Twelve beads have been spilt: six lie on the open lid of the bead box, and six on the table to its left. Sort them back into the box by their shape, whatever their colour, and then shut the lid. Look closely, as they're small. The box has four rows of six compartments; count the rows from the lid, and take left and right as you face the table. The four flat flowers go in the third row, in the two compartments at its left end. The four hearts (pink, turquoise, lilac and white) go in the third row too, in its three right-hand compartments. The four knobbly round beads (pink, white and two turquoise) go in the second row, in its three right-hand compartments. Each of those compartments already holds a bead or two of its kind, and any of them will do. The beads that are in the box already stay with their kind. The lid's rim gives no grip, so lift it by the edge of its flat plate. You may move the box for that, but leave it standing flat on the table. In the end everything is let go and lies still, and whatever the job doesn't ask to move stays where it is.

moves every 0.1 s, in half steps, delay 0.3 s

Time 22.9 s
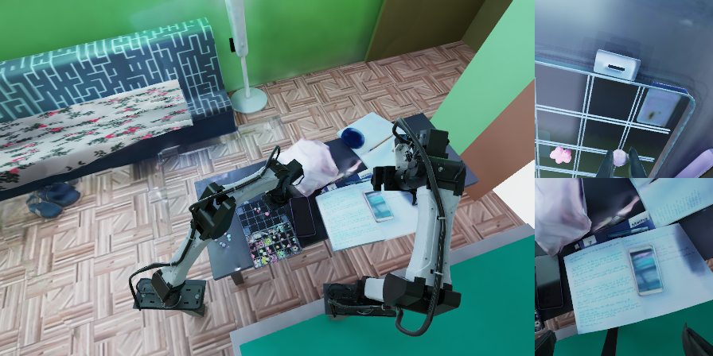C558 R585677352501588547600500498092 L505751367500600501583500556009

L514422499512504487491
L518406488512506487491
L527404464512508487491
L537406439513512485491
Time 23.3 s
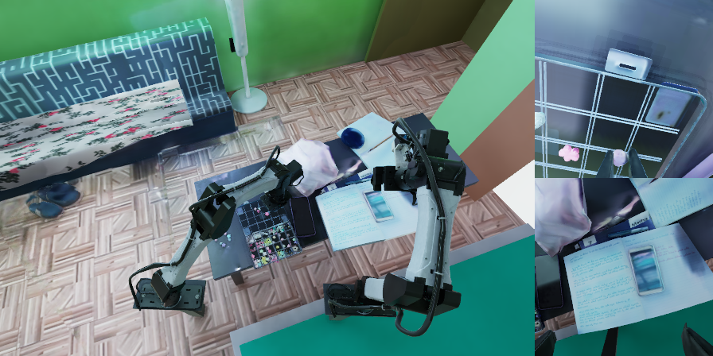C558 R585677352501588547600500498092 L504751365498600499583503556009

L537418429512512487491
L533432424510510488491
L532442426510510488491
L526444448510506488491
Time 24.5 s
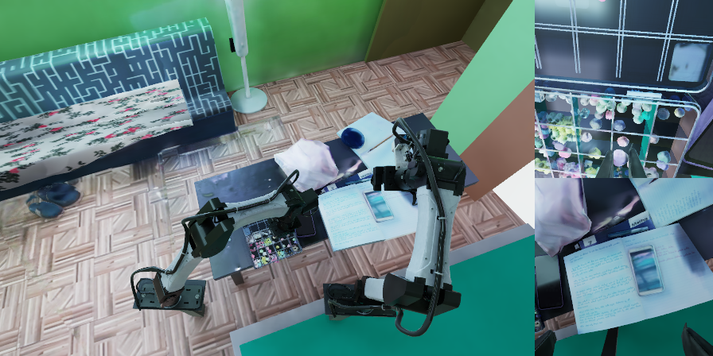C558 R585677352501588547600500498092 L509746338494600498591507540009

L522456487507514484491
L520456490507512484491
L521458492507512484491
L519462494507512484491
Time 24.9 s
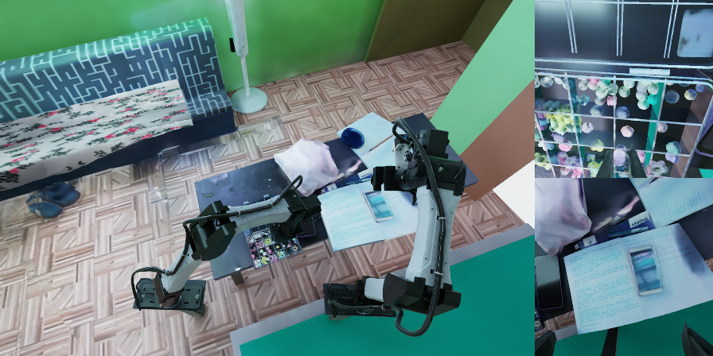C558 R585677352501588547600500498092 L510747334492600497593508536009

L520464496507510484491
L520468496505508487491
L520472496505508487491
L520476496505508487491
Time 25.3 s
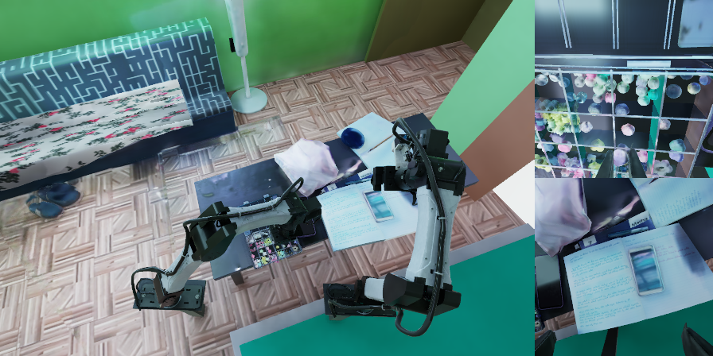C558 R585677352501588547600500498092 L510747333493600498594508533009

L520476496505506487491
L518476496505506487491
L518476496505506487491
L518476496505506487491
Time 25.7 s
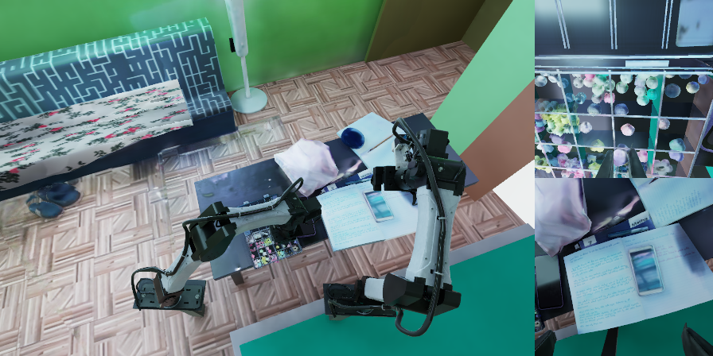C558 R585677352501588547600500498092 L510747333493600498594508532009

L518476496504506489491
L518476496504506489491
L515476495504506491491
L511478496502504491491
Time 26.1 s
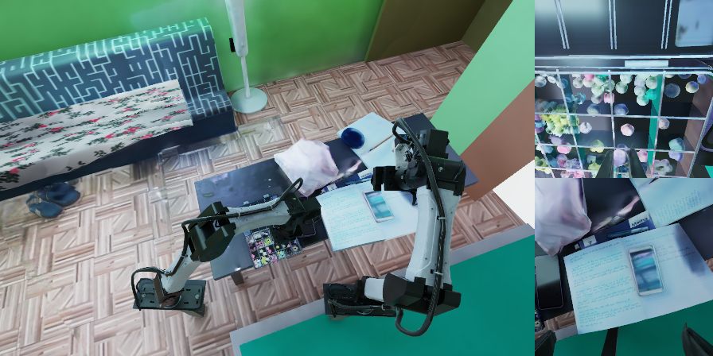C558 R585677352501588547600500498092 L511747333494600499595506532009

L506476499503502493491
L505480503
L503488504
hold
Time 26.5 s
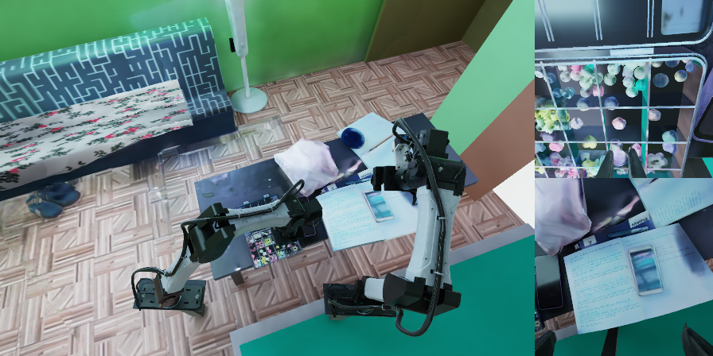C558 R585677352501588547600500498092 L512747332497600500596503529009

hold
hold
L500500502498498500515
L500500502498498500515
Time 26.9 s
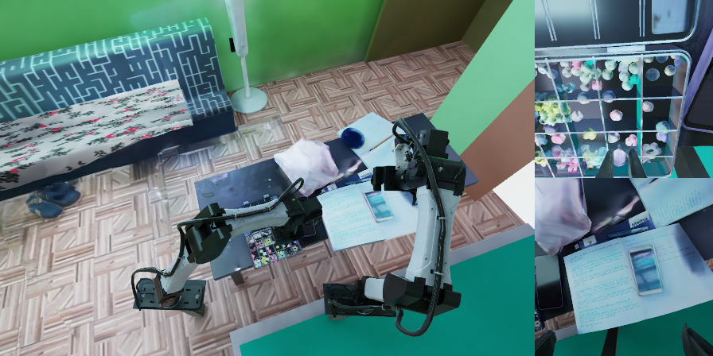C558 R585677352501588547600500498092 L513745332498600501596501529009

L500500502500498500511
hold
hold
hold
L509492504501498496500
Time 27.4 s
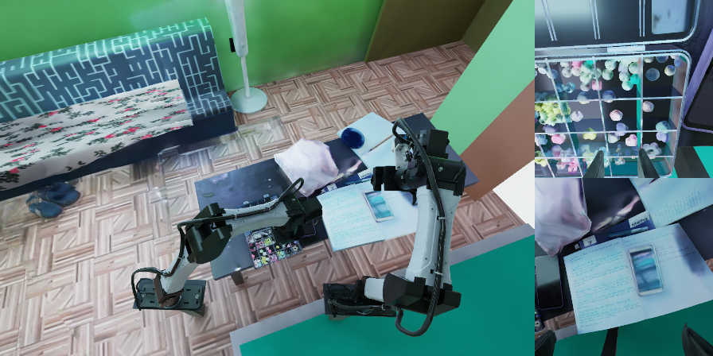C558 R585677352501588547600500498092 L513745332498600501596501529023

L518484509503500493500
L511468516503502493500
L503452526503506495500
L481456545502510498500
L469462570501512496500
L463468577503514495500
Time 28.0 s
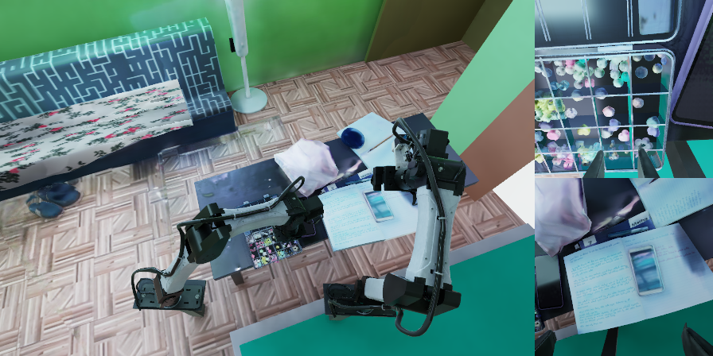C558 R585677352501588547600500498092 L514741333500600501596500528023

L461474577503518495500
L460480573503522495500
L471482557503520495500
L472488555504522497500
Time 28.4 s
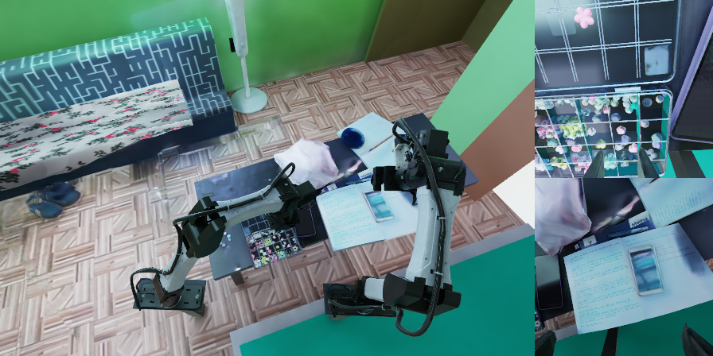C558 R585677352501588547600500498092 L508739343500600500597500526023

L474494554504524497500
L472502555504526497500
L472510551502526498500
L479518539502526500500
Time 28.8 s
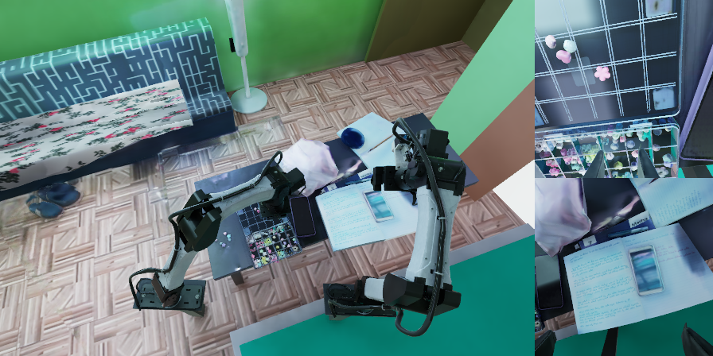C558 R585677352501588547600500498092 L502738353501600501599499517023

L484526530502526502500
L489526518500520502500
L486534511497520505500
L483540508497520507500
